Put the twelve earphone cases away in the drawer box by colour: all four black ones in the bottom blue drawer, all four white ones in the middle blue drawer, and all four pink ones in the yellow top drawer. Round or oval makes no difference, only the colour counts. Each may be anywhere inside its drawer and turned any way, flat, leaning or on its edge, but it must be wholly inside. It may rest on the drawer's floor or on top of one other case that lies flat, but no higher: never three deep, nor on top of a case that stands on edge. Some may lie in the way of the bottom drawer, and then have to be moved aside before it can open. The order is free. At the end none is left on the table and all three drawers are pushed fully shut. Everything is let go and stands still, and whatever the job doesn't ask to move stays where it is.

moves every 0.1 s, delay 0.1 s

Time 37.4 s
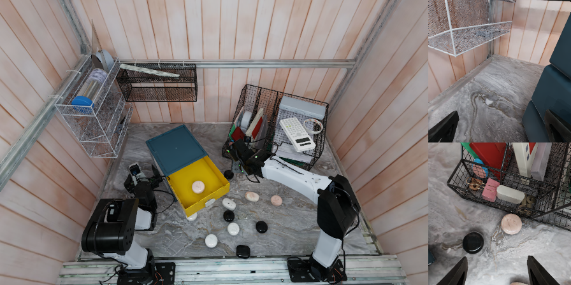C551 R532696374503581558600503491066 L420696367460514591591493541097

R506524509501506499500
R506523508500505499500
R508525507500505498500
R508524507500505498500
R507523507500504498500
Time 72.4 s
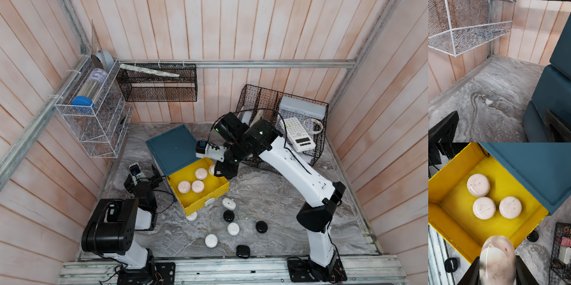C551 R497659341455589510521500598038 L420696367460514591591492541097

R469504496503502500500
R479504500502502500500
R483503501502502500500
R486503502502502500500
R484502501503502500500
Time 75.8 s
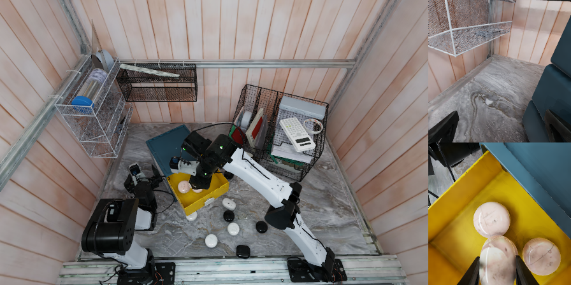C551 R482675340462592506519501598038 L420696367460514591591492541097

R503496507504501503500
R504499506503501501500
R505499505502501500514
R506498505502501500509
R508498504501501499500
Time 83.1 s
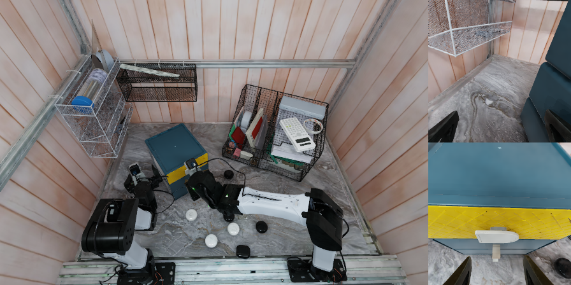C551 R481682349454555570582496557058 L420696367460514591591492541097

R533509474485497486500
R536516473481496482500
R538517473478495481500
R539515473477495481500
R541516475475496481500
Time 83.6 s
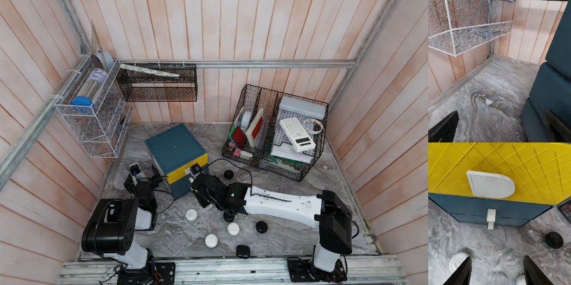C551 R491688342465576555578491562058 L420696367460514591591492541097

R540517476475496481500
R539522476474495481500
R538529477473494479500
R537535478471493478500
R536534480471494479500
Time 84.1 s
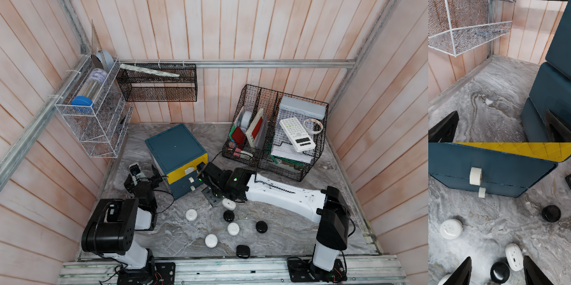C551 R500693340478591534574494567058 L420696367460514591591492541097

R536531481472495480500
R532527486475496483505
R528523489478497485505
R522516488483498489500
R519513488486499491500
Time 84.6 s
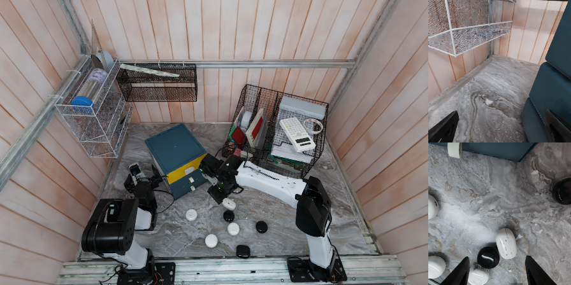C551 R508703342493599511573497569062 L420696367460514591591492541097

R517510487488499493500
R516510489490499493500
R516510490490499494500
R515509490491499494500
R514508490492499495500
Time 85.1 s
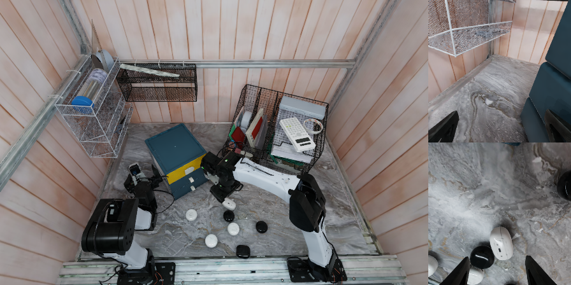C551 R510706342497600505572499569062 L420696367460514591591492541097

R514508490493500495500
R515508489493500495500
R514508488493500496500
R513508487493500496500
R512508486493499495500
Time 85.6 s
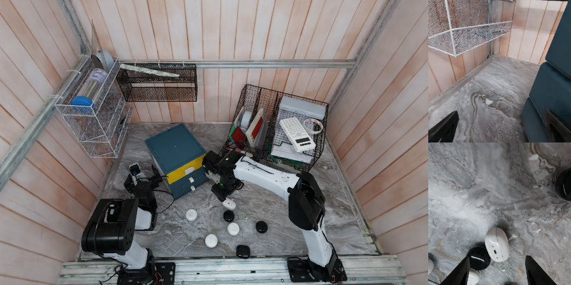C551 R512707343497600504573499569062 L420696367460514591591492541097

R511506486494499496500
R510506486494499496500
R510506486494500496500
R511506486494500496500
R511506486494500496500
R511506486494500496500
R511505486494500496500
R511505486494500496500
R509503488495500496500
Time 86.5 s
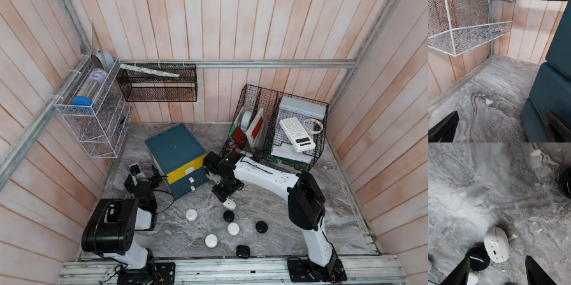C551 R512708343498600503573500569062 L420696367460514591591492541097

R509502489495500496500
R509502489495500496500
R508502489495500496500
R508502489495500497500
R508502490496500497500
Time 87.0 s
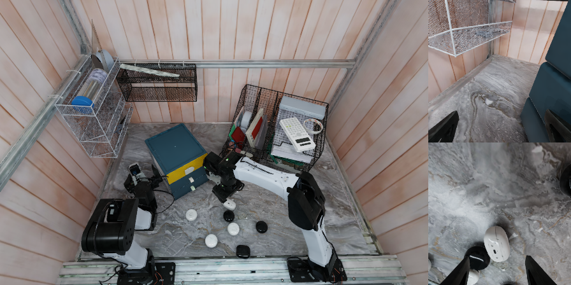C551 R512708342498600502573500569062 L420696367460514591591492541097

R508502490496500497500
R508502490496500497500
R508502490496500497500
R508502490496500497500
R507501491496500497500
R505499493497500498500
R503498496
R502498497
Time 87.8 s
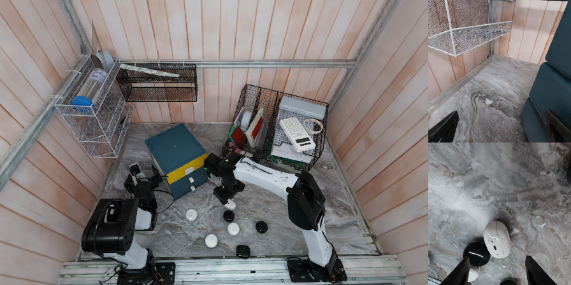C551 R514709340501600499572500569062 L420696367460514591591492541097

R501498498
R501498498
R501498498
R501498498
R501498498
R501498498
R500498499
R500498499
hold
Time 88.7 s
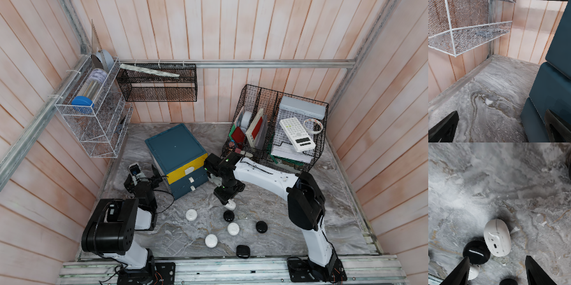C551 R514709340501600498572500569062 L420696367460514591591492541097

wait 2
R496501503502502502500
R494503505504504505500
R496514504504506505500
R498521502504508505500
R498522502503506504500
R496521503503504503500
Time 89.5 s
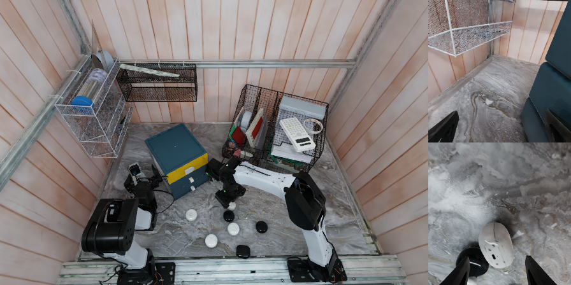C551 R517718338503600497576500565062 L420696367460514591591492541097

R495515505503502503500
R496514504502502502500
R497511503
R498509502
R498508502501501501495
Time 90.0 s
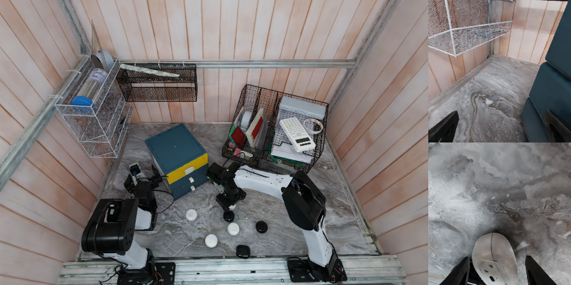C551 R517722338501600498577500564062 L420696367460514591591492541097

R499506502500501500495
R498505502501501500492
R498504502501501500492
R499504502500501500492
R500505502500501500492
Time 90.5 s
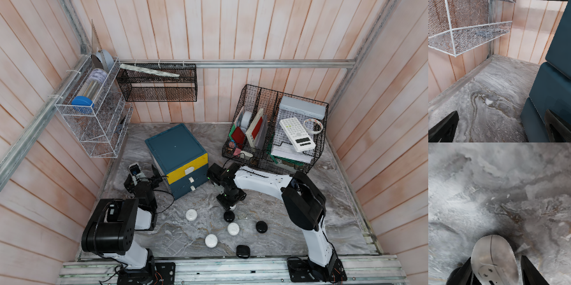C551 R517722338501600498577500564050 L420696367460514591591492541097

R499497502500500500492
R499489502500500500492
R507483499500499499492
R514479497500497499495
R520478498501498500495
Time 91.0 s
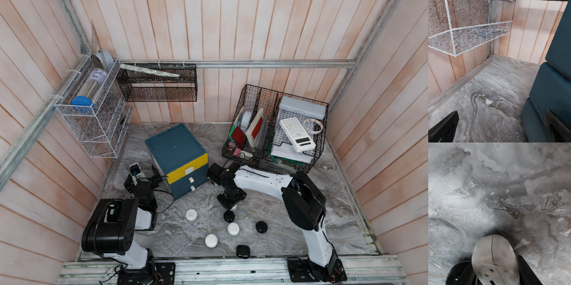C551 R519720337503600497576500565043 L420696367460514591591492541097

R523478500501498501506
R522481501
R517487501502499501500
R513490500
R511491500
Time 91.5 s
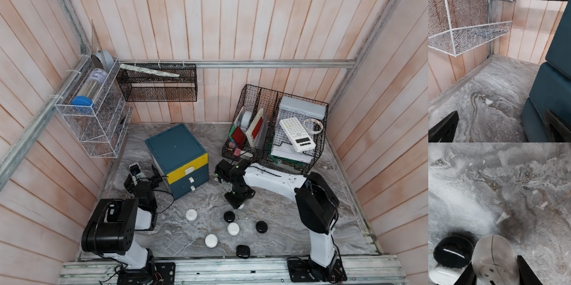C551 R526716336503600496576500565043 L420696367460514591591492541097

R509491502
R510491503502500502500
R509491503502500502500
R507492504502500502500
R506492504503500502500
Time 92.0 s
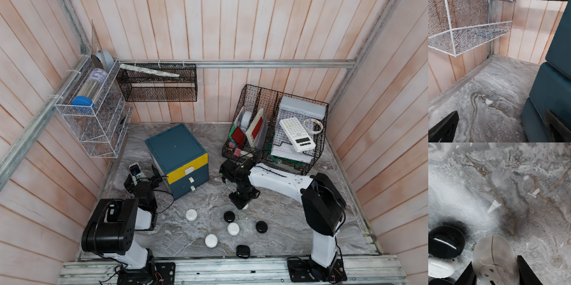C551 R529714336503600496577500564043 L420696367460514591591492541097

R504494503502499502500
R502494503502499502500
R500494504503499502500
R499494503503499502500
R499494503503499502500
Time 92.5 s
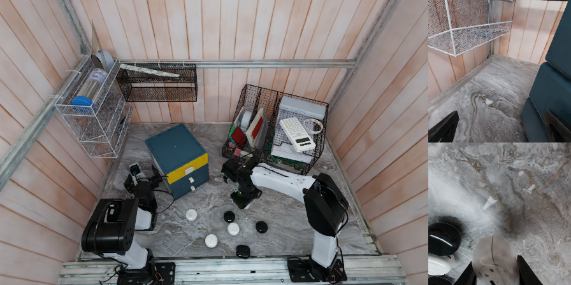C551 R531714336503600496576500564043 L420696367460514591591492541097

R499494504503499502500
R498494504503499502500
R498494504503499502500
R498494504503499502500
R499494504503499502500
R498494504503499502500
R499495504503500502500
R499496503
R499496503
R499496503
R499496503
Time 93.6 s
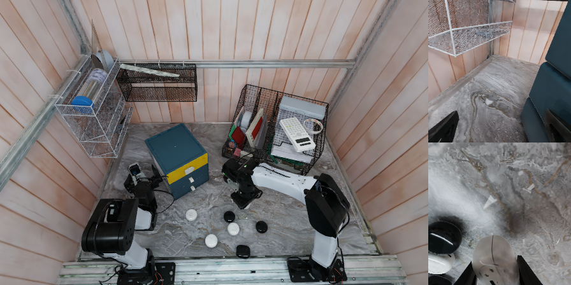C551 R531713336502600497576500565043 L420696367460514591591492541097

R499496503
R499496503
R499496503
R499496503
R499497503
R499499502
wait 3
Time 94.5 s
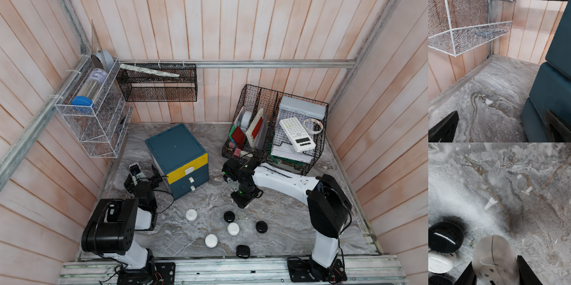C551 R530713336501600498576501565043 L420696367460514591591492541097

R496506505501500502500 L501512494493500499500
R492511509503499504500 L502525489485499498500
R493520508502499503500 L507530476478501497500
R496528505 L512532466474503495500
R498525504 L510528469478503496500
R500524502499500499500 L513531464477505495500
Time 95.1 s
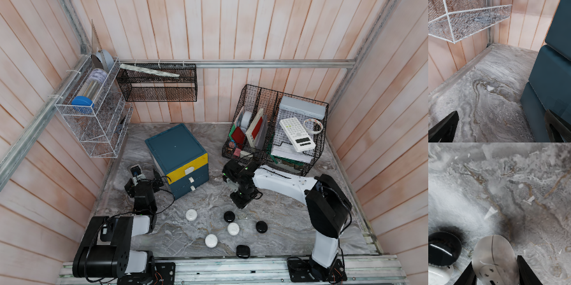C551 R529717337498600501576501565043 L423698361463528588591495540097

R500522501 L516536458475509493500
R501520500498500498500 L517530459477509493500
R502519499497500497500 L519525458478511491495
R502517498497500497500 L523529455474514491495
R503515498497500497500 L520527461477512492495
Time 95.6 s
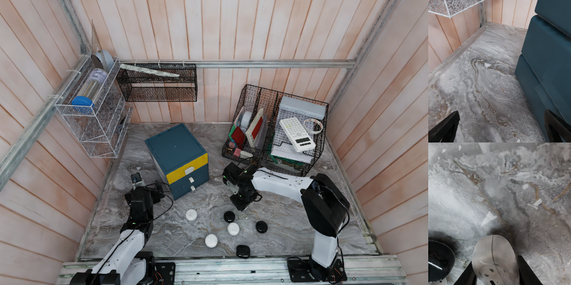C551 R529721338498600501576501565043 L429702349476547585595495530093

R503512498497500497514 L522518461481513492493
R502511498497500497509 L524512461484514493494
R502511498497500497500 L522508463487513494500
R503511497497500497500 L521502466487511495500
R504510496496500497500 L521503468483509497500
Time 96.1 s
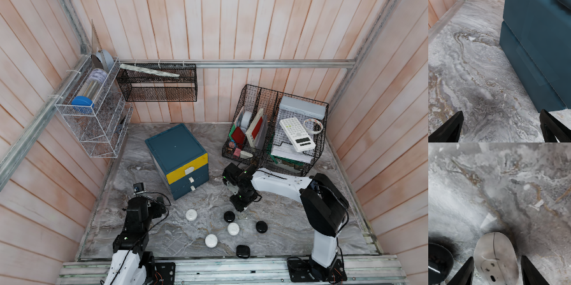C551 R529721337498600501576501565052 L436703336492558581598489517086

R503500497497500497500 L525504470480508499495
R502491498497500497500 L527503473480506501495
R498478502501500501500 L530505477480506502492
R493467508505500505500 L530506481479505503494
R494472507505500505500 L517505487485501503500
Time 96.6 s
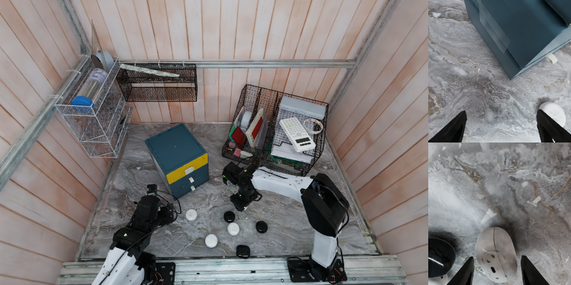C551 R529718338497600501576501565052 L452704328507575565600490500076

R493471508507500507500 L518503490487501504500
R493474508509500509500 L523502492487503505500
R494480506508500508500 L522500494488504505500
R495482505508500507500 L522501496489504505495
R495486505506500505500 L519502496491503505495
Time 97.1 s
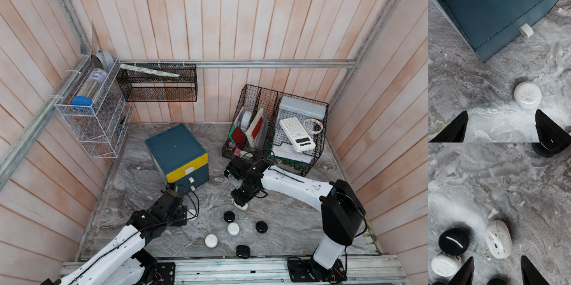C551 R527706340486598512576503565052 L464707325508587548600495492073

R496489504505500504500 L522500496492504505500
R497493504504500503500 L513498498496502503500
R498495503503500502500 L508500498497500503500
R498496503 L507500498498500502500
R498497503 L509500498498500503500
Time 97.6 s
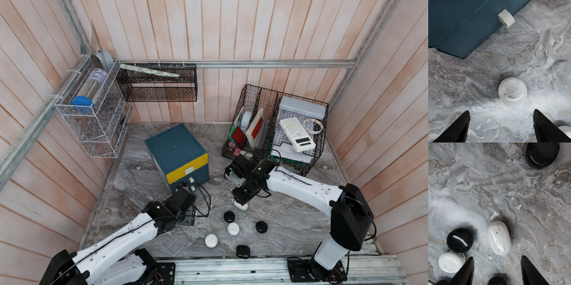C551 R527703340483597515576503565052 L472708324509591541599497486072

R498496503 L508500500
R497496503 L507499501500500502500
R497495503 L505498502
R497495503 L505498502501500502500
R498495503 L505499501
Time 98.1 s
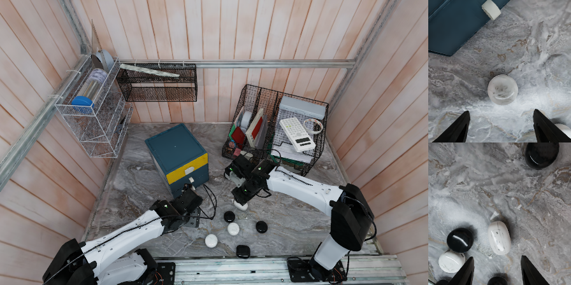C551 R527703340483597515576503565052 L475710323509592539599497484072

R498495503 L504499501501500503500
R498495503 L501498502
R497495503 L499497503
R498495503 L498496503
R498495503 L497496503
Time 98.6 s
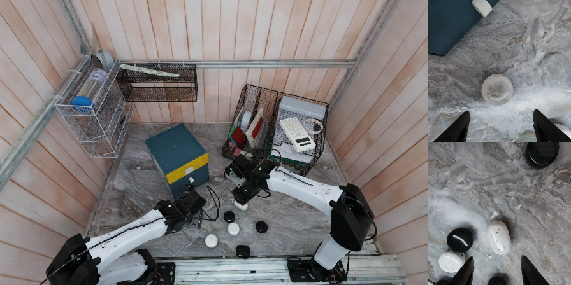C551 R527703340483598515576503565052 L477711323508592538599498483072

R498495504 L498496503
R497495504 L497496503
R497495503 L497496503
R497495503 L497496503
R497495504 L497496503
R498495504 L497496503
R497495504 L497497502
R497495504 L497499500
R497495504 L497500499
R497495504 L498501498
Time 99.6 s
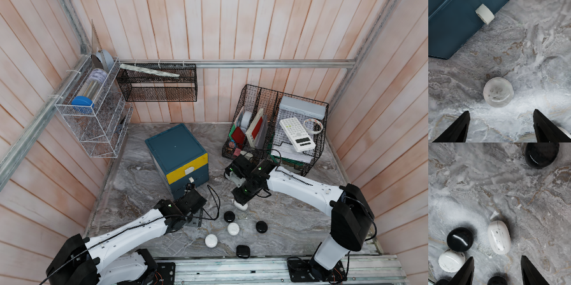C551 R527703340483598515576503565052 L476709324507591540599499484072

R497495504
R497496504
R499498503
hold
hold
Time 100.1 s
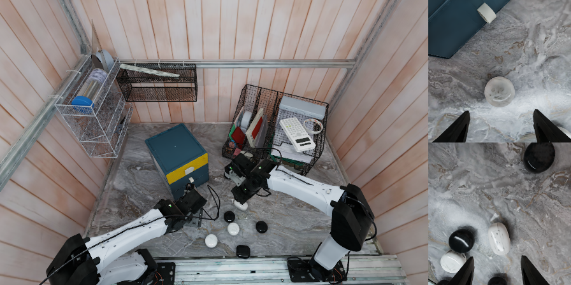C551 R526702341483597516576503565052 L476710324507591540599500485072

hold
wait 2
L501507502500500499500
L501513504500501498500
L502523507500502497500
L502532508499502497500
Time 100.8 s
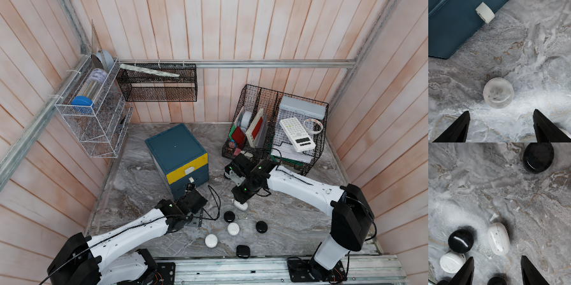C551 R526702341483597516576503565052 L476712325507591541599499485072

L501533506498502498500
L502529506498503498500
L502521504499503498500
L501518502499502498500
L500514500
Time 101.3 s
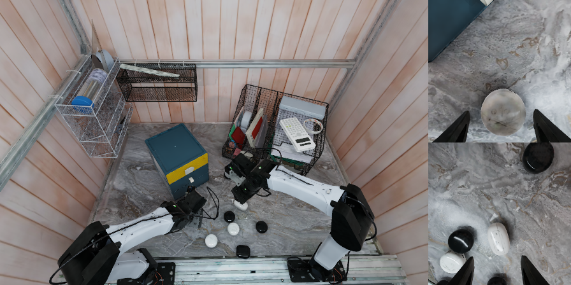C551 R526702341483597516576503565052 L476722327506592538599500485072

L498512498498501499500
L497509497498501500495
L497508496498502500495
L497507496498502500492
L497507496498502500492
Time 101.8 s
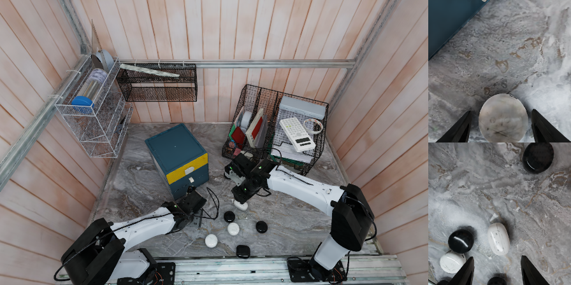C551 R526702341483597516576503565052 L476723327506592538599500485063

R493501504502502501500 L496508494497501500492
R485502508504503501500 L495509493496501501492
R476500511511504505500 L494501489496501502492
R468498512516503508500 L493494486495501502492
R465494511521503512500 L488482479493505503492
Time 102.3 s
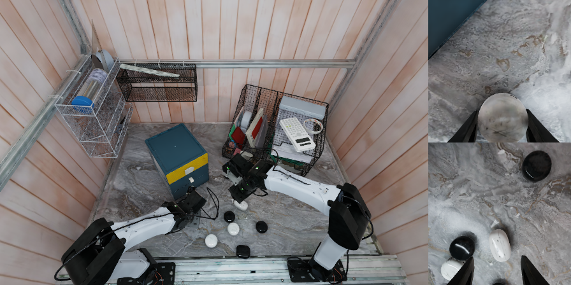C551 R521702343481595523577500564052 L474723326504593536599502485049

R465492510523503514500 L484472476492508504492
R475490509518504512500 L488478480493508503492
R475483511519504514495 L485477480493511502495
R476480512519505515495 L481476479492514502495
R476482508519504515500 L479470481492515500506
